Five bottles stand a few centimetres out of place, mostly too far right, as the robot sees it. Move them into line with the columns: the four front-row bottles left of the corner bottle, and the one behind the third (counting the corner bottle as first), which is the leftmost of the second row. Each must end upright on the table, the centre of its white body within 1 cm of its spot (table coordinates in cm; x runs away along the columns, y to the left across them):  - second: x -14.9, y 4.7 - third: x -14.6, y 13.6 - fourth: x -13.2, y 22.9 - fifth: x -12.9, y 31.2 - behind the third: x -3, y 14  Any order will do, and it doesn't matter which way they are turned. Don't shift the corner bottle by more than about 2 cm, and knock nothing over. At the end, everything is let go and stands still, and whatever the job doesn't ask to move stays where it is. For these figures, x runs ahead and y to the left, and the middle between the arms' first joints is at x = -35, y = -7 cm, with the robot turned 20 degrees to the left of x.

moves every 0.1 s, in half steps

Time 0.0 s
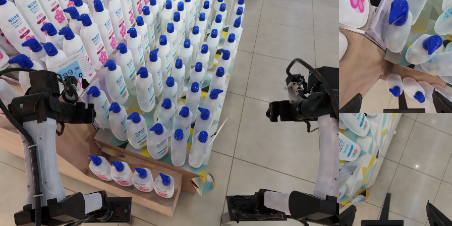C557 R593650345500589546600499501092 L417647345501587550600500499092

L510506510503502499500
L520510522504504500500
L538518538509506500488
L551522550512504499488
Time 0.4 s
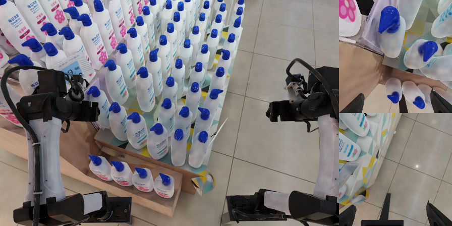C557 R593650345500589546600499501092 L421650351503585553600501494084

L549524544511502497494
L549524544511500497490
L546522545511500497490
L545522544509500496495
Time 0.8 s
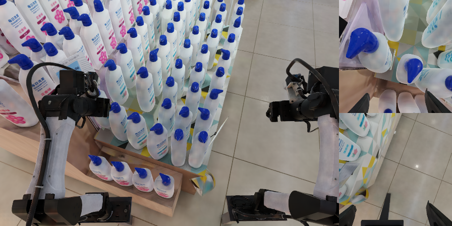C557 R593650345500589546600499501092 L430654359506581559599500489071

L531520532505498498500
L524520527504498497493
L524514524505498498493
L522512523
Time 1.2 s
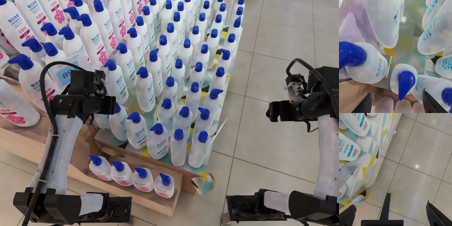C557 R593650345500589546600499501092 L435656364508579561599500488065

L519512519503500499500
L515512519
L512510515
L513508514503500499500
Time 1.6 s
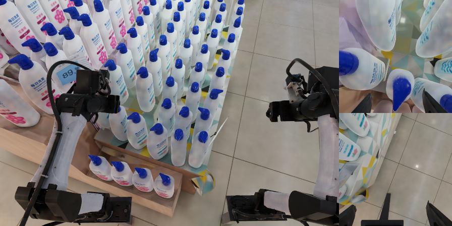C557 R593650345500589546600499501092 L437658366508578562599500487065

L513508514
L515508515
L511508513503498499500
L507506508
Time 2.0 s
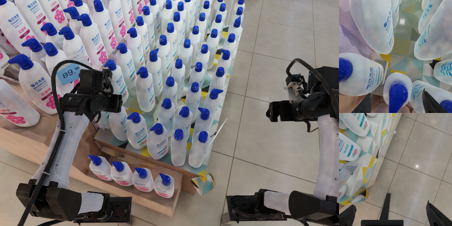C557 R593650345500589546600499501092 L439659368509577563599500486065

L504504505
L503500504
L503498504
L503500504
L503500504
L503500504
L503500504
L503498504
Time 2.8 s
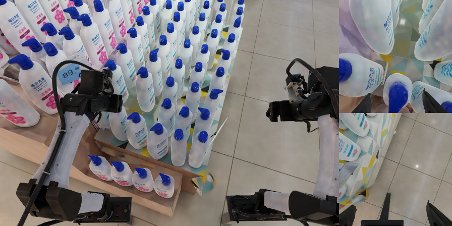C557 R593650345500589546600499501092 L439659368508577563599500487065

hold
hold
hold
L502512501
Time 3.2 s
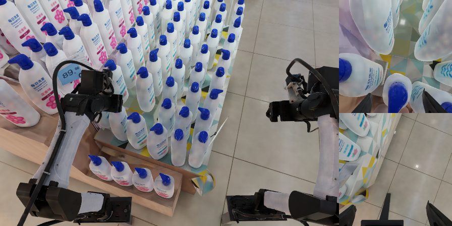C557 R593650345500589546600499501092 L439659369508577563599500487065

L501526498
L500536496498500499494
L499530493500500500494
L499518493
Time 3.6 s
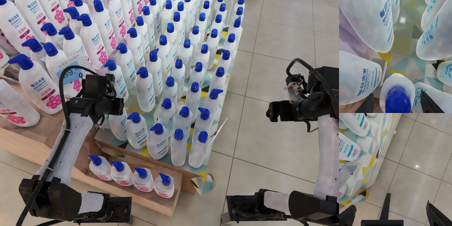C557 R593650345500589546600499501092 L439667369508578562599500487060

L499510493
L499504493
L499498493
L499498493
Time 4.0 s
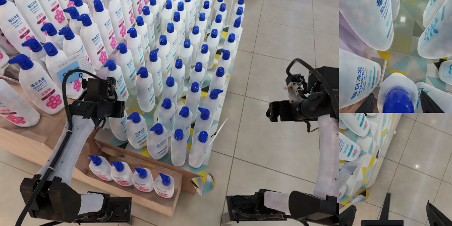C557 R593650345500589546600499501092 L439670369508579561599500487060

L501498494
L500500496
L498496495
L498490495
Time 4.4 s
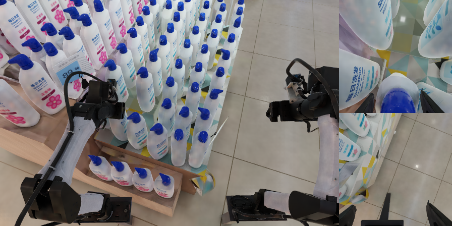C557 R593651345500589546600499501092 L439672369508579561599500487060

L498484495
L500482496
L500484496
L498484495
L498484495
L498484495
L500484496
L500484496
L499486497
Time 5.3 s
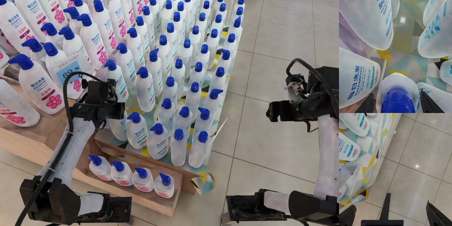C557 R593651345500589546600499501092 L439672368508578562599500487060

L499490497
L499490497
L499490497
L499490497
L499490497
L499492497
L500496500
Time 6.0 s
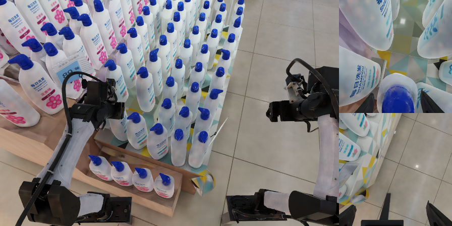C557 R593651345500589546600499501092 L439670368508577563599500487060

hold
hold
L500500500500500500461
L500500500500500500461
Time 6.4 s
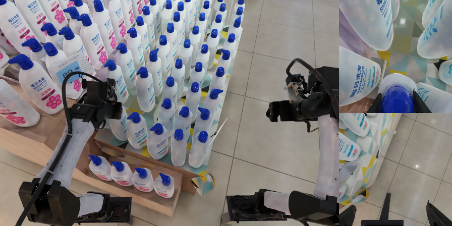C557 R593651345500589546600499501092 L439670368508577563599500487038

L500500500500500500483
L500500500500500500484
L500500500500500500484
L499500502500500500484
L500466509510500498490
L501432516519500499490
L499414515517500498490
L497396514517500498490
L493398517522500498490
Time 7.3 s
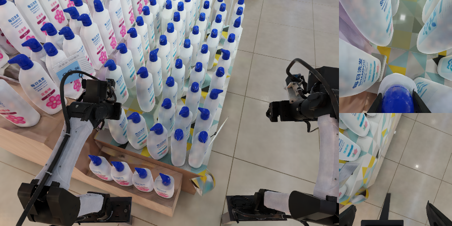C557 R593651345500589546600499501092 L439668365508580560599500487037

L492406528527502496490
L491418525526502498490
L490422524524502497490
L492438523524502497490
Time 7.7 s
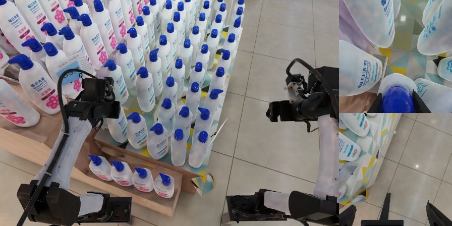C557 R593651345500589546600499501092 L438667366507579561599500488037

L495454522524502497490
L499470520522502498490
L497482510517502498490
L496484503513502498490
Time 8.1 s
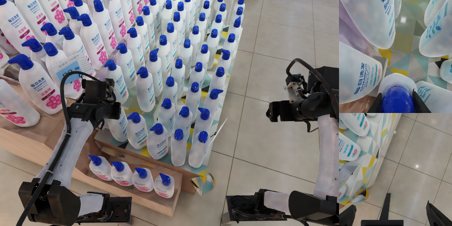C557 R593651345500589546600499501092 L438670367507578562599500488037

L496468507515502497490
L497474505510502498490
L497480505508502498490
L495486504505502498490
L496492503
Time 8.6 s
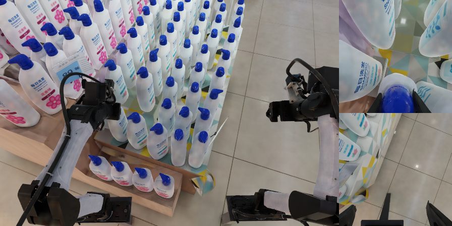C557 R593651345500589546600499501092 L438670367508577563599500488037

L497496501503502499490
L496502500500502500490
L496500503500502500526
L496500503500502500526
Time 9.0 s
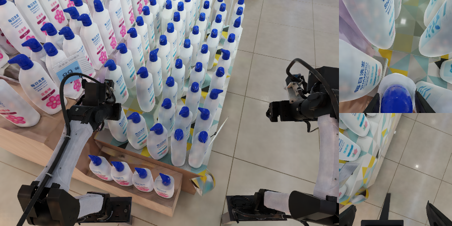C557 R593651345500589546600499501092 L438670367508577563599500488053

L496500503500502500517
L496500503
L496500503
L496500503
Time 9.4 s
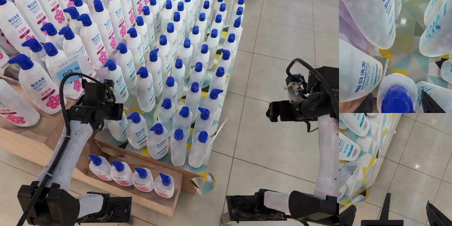C557 R593651345500589546600499501092 L437670367507577563599501487062

hold
hold
hold
hold
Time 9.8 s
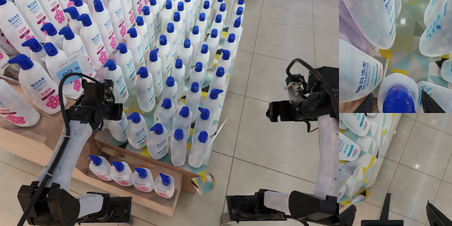C557 R593651345500589546600499501092 L437670367508577563599501487062

hold
L499484502
L499466502
L504430500501508498500
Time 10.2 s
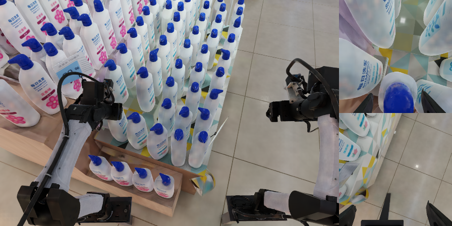C557 R593651345500589546600499501092 L437668366508578562599500486062

L510404503503518499500
L535414494504530500500
L560436484504540500500
L559466483500536500500
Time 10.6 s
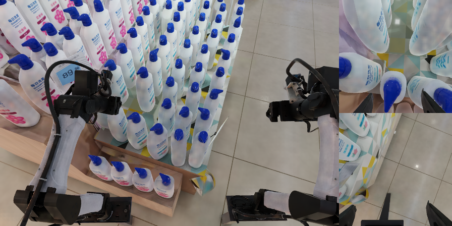C557 R593651345500589546600499501092 L440656364516577562597500475062

L573482478501538498500
L578492473500538500500
L575496470498536499500
L563502470500532500500
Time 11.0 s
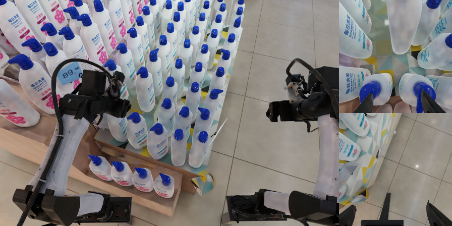C557 R593651345500589546600499501092 L450655361527577558591500458062

L553504474500528500500
L546508472500524500500
L538512475500520500500
L535510478500518500500
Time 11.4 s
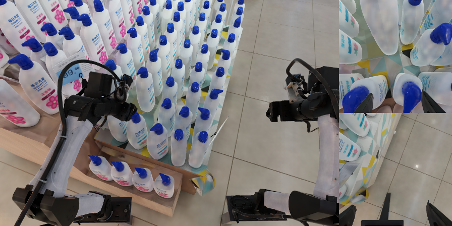C557 R593651345500589546600499501092 L456656359533577554586500449062

L529506479501516498500
L525508482501514498500
L524510481500514500500
L524512481500514500500
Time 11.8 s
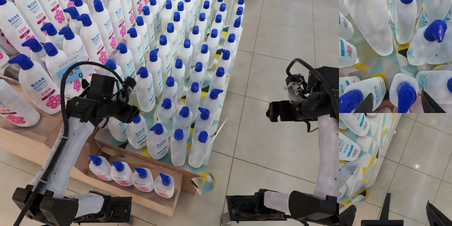C557 R593651345500589546600499501092 L458658358536577553583500444062

L523510483500512500500
L520506483500510500500
L516502486501508498500
L514500487501506498500
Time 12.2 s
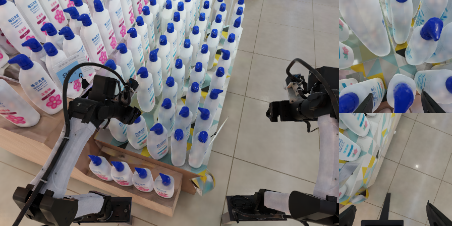C557 R593651345500589546600499501092 L460659358537577552581500442062

L512500486
L511500488
L511500488
L511502488
L509502487
L509502487
L509500487
L511500488
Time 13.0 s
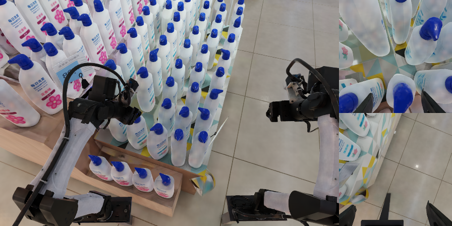C557 R593651345500589546600499501092 L460659357538577552581500441062

L511500488
L509500491
L506500492
L506500492
L506500492
L506500492
L506500492
L506500492
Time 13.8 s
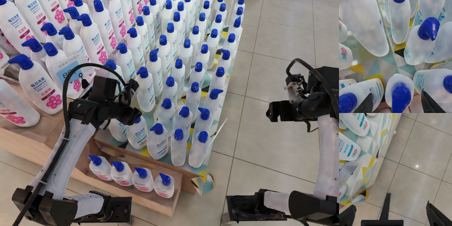C557 R593651345500589546600499501092 L461658357538577552581500441062

L506502492
L505502496
hold
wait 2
L501516498
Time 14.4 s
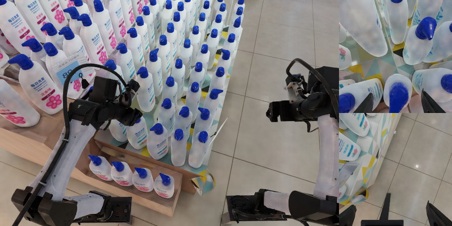C557 R593651345500589546600499501092 L461659356539577551580500440062

L501528498
L501536498
L501534498
L499528497
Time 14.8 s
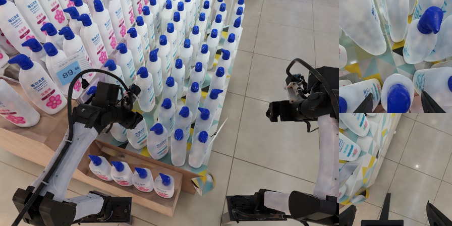C557 R593651345500589546600499501092 L461665356539577551580499440062

L499522497
L500518500
L500514500
L500514500
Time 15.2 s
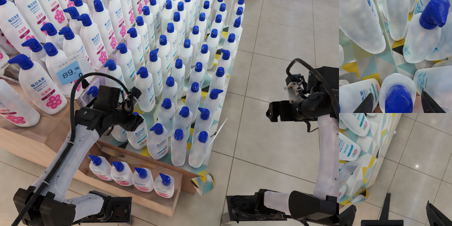C557 R593651345500589546600499501092 L461668356539577551580499440062

L500514500
L500514500
L500510500
hold
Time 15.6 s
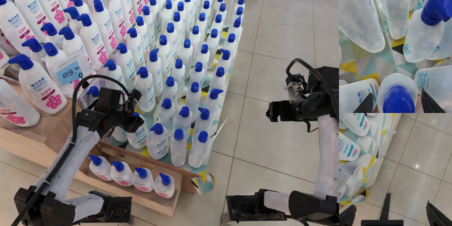C557 R593651345500589546600499501092 L461670356539577550580499440062

hold
hold
hold
hold
hold
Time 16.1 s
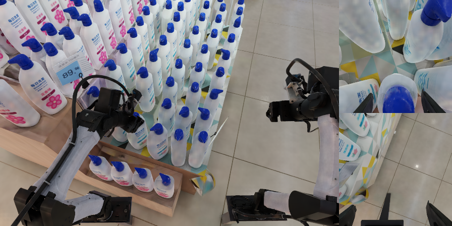C557 R593651345500589546600499501092 L461670356539577551580499440062

L499500502500500500460
L499500502500500500460
L499500502500500500480
L497500501500498500484
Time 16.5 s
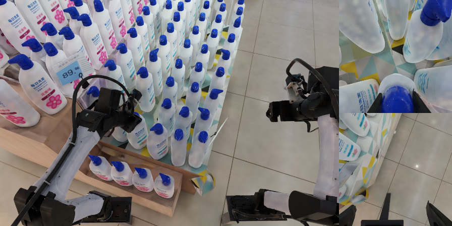C557 R593651345500589546600499501092 L461670356539577551580499440037

L497500501500498500484
L497500501500498500484
L503466506508500498490
L507432513515502492490
L506414514515502492490
L504398518515502492490
L499400531520502492490
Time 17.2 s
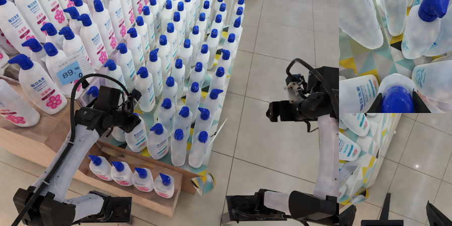C557 R593651345500589546600499501092 L461668354538579548580498440037

L497408544525502491490
L495422540524502490490
L493432535520502492490
L500446530520502492490
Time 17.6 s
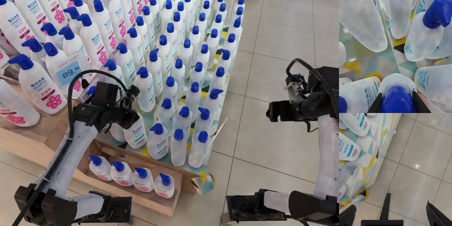C557 R593651345500589546600499501092 L459667356538579549580499440037

L504458527521504491490
L504470522519502490490
L501486514515502492490
L499492506509502496490
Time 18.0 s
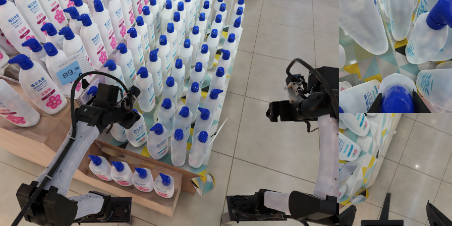C557 R593651345500589546600499501092 L460670358539577550580499440037

L499476506512502495490
L498474508512500495490
L496480507509500496490
L494486506505500498490
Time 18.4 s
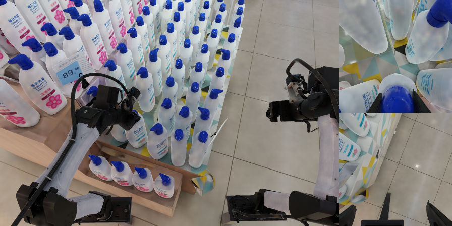C557 R593651345500589546600499501092 L460670358539577550580499439037

L494490506503500499490
L494496503
L494500503500500500490
L494500503500500500526
L493500505500500500526
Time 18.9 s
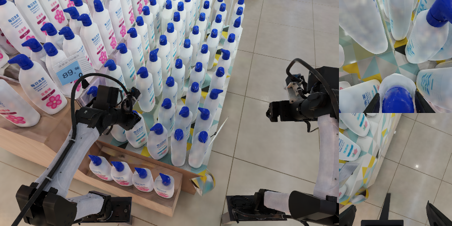C557 R593651345500589546600499501092 L460670358539577550579499439053

L493498505500498500518
L493500505
L493500505
L493500505
L493500505
L493500505
L493500505
L494500503
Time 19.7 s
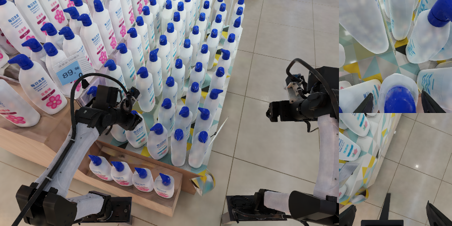C557 R593651345500589546600499501092 L459670358539577551580499440062

L496500503
hold
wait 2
L499484502
L499468502
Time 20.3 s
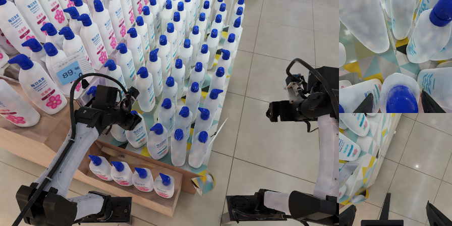C557 R593651345500589546600499501092 L459670358538577550580499440062

L507428499500502500500
L514396503
L539410491505506498500
L562442476505506498500
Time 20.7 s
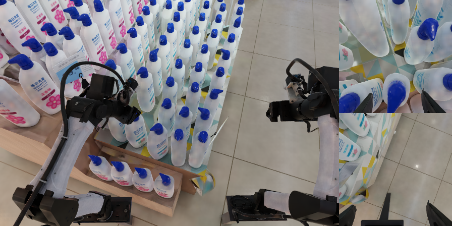C557 R593651345500589546600499501092 L461657357540577550579499438062

L571474465500506500500
L568484461
L562484465502496501500
L556486466
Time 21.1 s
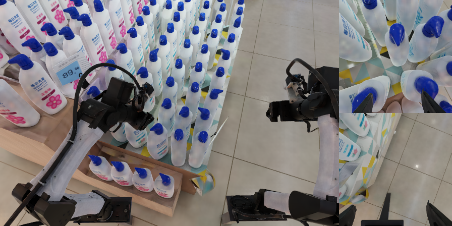C557 R593651345500589546600499501092 L474656350543578546574499433062

L537486477503492499500
L527490483504492500500
L523494487504494500500
L524500485504496500500
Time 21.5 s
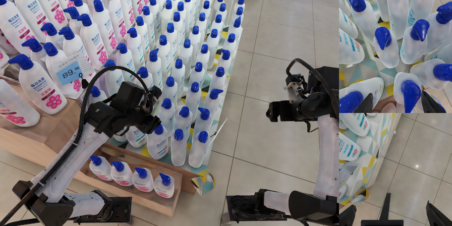C557 R593651345500589546600499501092 L480656347543577546574498433062

L519504485
L515508485
L510508485
L509508487
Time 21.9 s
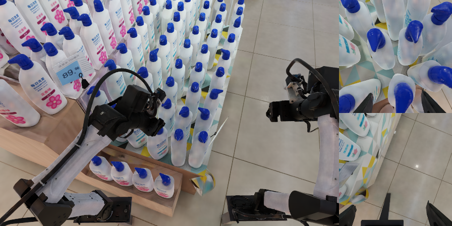C557 R593651345500589546600499501092 L483657345543577547574499433062

L508510489
L508510489
L506508489
L502504492
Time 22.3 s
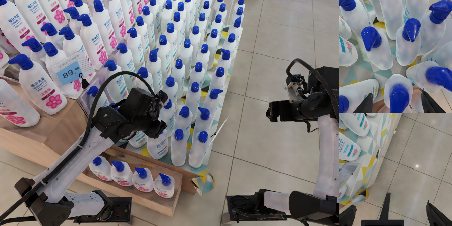C557 R593651345500589546600499501092 L485659344543577547575499434062

L499500493
L499500493
L499500493
L499500493
L499500493
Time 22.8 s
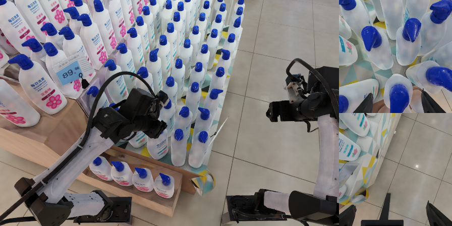C557 R593651345500589546600499501092 L485659344543577547575499434062

L499498493
L497498496
hold
hold
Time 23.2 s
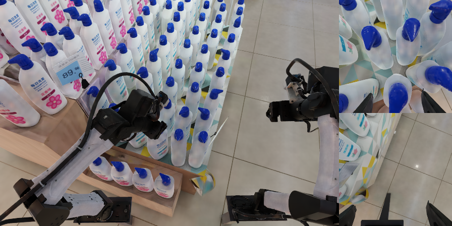C557 R593651345500589546600499501092 L485659343542577548575499434062

hold
L499514497
L499528497
L500536496
L502536496
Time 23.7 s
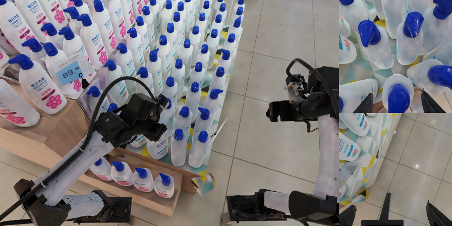C557 R593651345500589546600499501092 L485663343542577548576500435062

L501530498
L499522497
L499518497
L501514498
